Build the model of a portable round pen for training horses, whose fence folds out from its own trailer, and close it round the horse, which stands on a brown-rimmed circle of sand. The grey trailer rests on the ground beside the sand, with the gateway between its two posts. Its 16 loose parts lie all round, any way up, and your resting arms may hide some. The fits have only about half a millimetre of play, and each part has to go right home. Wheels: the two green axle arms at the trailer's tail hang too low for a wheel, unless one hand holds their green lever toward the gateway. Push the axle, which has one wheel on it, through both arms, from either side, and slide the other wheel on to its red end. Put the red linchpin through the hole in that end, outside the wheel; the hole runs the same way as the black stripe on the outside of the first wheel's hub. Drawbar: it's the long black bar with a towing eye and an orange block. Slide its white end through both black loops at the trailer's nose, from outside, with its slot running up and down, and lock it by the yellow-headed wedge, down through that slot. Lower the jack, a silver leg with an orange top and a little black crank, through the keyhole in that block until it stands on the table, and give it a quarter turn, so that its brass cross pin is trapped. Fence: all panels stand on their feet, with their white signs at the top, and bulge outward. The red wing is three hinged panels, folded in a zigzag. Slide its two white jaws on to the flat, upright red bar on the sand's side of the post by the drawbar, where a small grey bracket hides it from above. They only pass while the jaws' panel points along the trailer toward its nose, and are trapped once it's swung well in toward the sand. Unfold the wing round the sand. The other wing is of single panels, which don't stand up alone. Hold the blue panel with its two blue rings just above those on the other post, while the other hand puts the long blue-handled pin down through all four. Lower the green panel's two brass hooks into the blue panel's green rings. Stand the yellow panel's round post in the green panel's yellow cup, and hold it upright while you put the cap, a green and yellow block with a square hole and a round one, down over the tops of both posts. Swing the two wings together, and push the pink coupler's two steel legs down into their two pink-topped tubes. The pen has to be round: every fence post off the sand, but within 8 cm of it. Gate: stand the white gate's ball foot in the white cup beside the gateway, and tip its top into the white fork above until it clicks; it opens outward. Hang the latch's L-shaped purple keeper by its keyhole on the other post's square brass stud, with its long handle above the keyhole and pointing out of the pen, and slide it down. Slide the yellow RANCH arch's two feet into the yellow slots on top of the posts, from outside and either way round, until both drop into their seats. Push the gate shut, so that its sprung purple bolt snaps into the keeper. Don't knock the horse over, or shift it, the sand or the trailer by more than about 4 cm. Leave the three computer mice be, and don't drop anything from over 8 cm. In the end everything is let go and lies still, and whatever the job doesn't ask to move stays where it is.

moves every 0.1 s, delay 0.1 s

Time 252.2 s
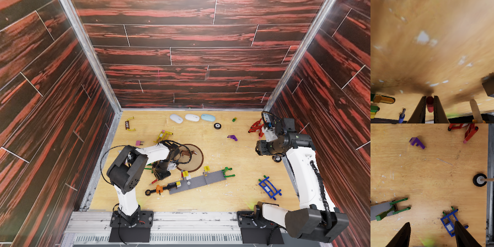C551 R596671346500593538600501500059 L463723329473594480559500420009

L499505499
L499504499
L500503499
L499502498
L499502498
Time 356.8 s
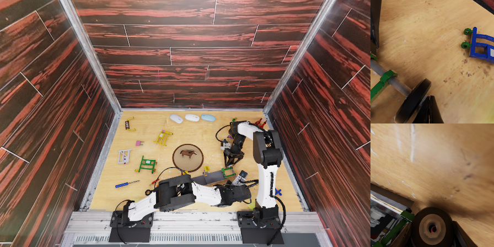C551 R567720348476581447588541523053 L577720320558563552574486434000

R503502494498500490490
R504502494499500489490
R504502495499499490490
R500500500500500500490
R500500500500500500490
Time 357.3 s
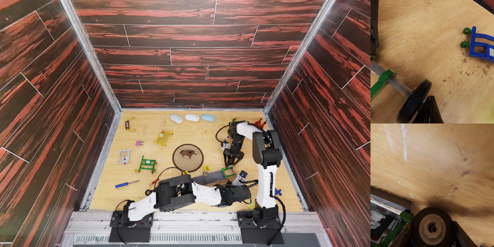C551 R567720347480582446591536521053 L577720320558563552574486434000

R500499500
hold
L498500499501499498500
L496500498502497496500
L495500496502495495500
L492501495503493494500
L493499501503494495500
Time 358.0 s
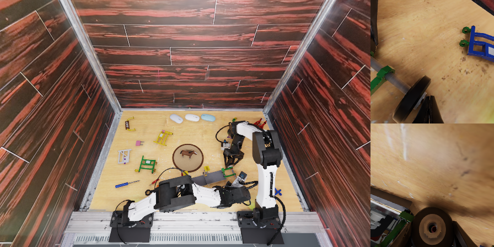C551 R567720347480582446591536521053 L577721319559562552574484435000

L493497507503495496500
L494496513502496497500
L494496513502496498500
L493497514502497498500
L492497515502497499500
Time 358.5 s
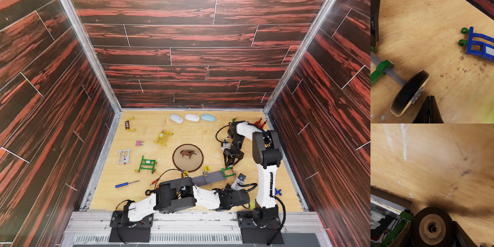C551 R567720347480582446591536521053 L577721318560559554575483436000

L491498517502497499500
L492497516
L493496515
L492497516
L491497518
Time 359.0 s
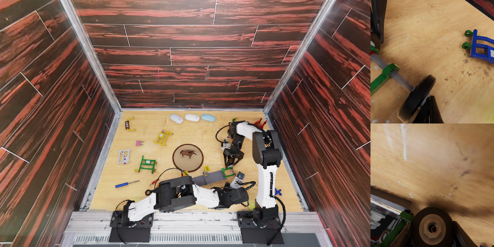C551 R567720347480582446591536521053 L576721320560559555575482437000

L490496520
L489496522502497500500
L488496524502497500500
L488495526503496500500
L487495528503495501500
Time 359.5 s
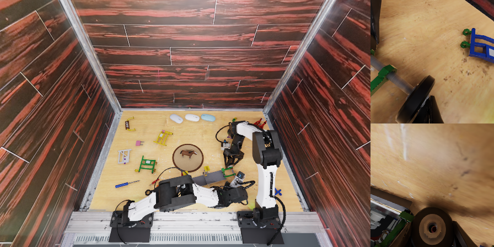C551 R567720347480582446591536521053 L576722320562559552573481435000

L486494530503494501500
L485494530504494501500
L485494530504493500500
L485494530504493500500
L485493530504492500500
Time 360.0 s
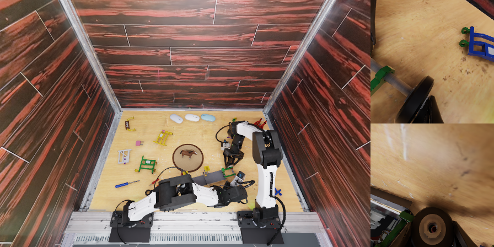C551 R567720347480582446591536521053 L577722320563560550572481433000

L485493530504492500500
L485493530504492500500
L500500500500500500500
hold
hold
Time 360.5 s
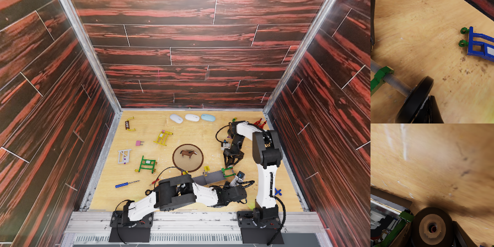C551 R567720347480582446591536521053 L577722320564559550571480433000

L499500502
L500499500
L501499496
L501500496
L501500495
L501500494
L501499494
L501499494
L502499494
L502499494
L502499494
L501499496
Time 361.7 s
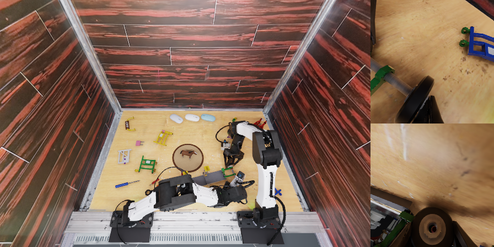C551 R567720347480582446591536521053 L577722320563559550572481433000

L501500497
L502500497
L502500497
L502501497
L501501497
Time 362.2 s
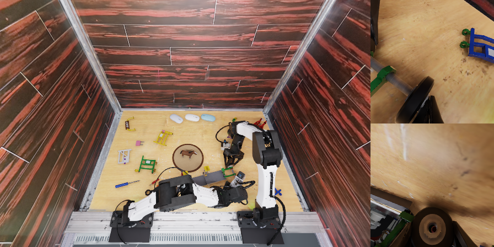C551 R567720347480582446591536521053 L577722320562559552573481434000

L501502497
L501502498
L501502498
L500502499
L500501499
L500502499
L500501499
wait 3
R501500500
R503501499499500499490
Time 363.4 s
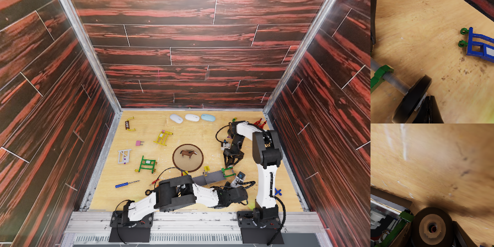C551 R567720347480582446591536521053 L577722319563559551572481434000

R504501498
R504501497498499499490
R504501498
R503501498
R502501498
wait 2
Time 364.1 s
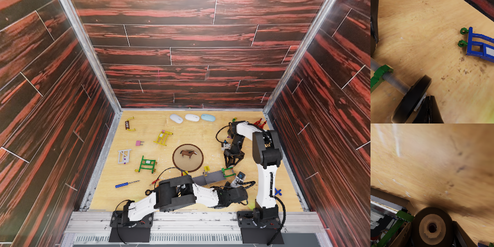C551 R568720347483582445591534522053 L577722319563559551572481433000

hold
L498499500500499501500
L497498499501497502500
L495496498501495503500
L493494499502493504500
L494493503502493503500
L496491509502494502500
L497489513502495501500
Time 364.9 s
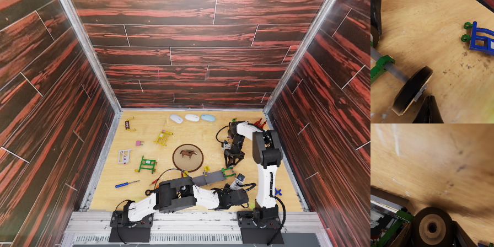C551 R568720346482582445591535522053 L575723317559561553575483436000

L498489514502496500500
L498489514502497500500
L498489516502497500500
L497489517502497500500
L497489517502498500500
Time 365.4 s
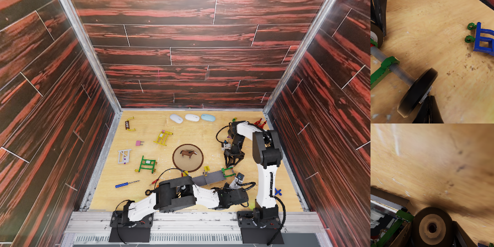C551 R568720346482581445591535522053 L575723319558562553576484437000

L498489516502498500500
L497489518503498500500
L496489520503498500500
L496488522503497499500
L495488524503497499500
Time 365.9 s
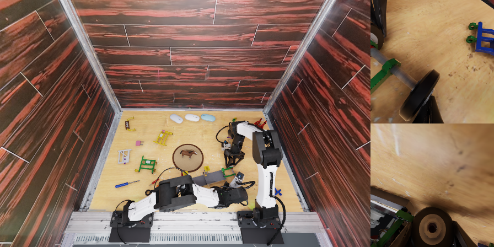C551 R568720346482581445591535522053 L575724320558562553575484436000

L494488525503496499500
L494489522503497499500
L496489516503499499500
L497489513
L498489511
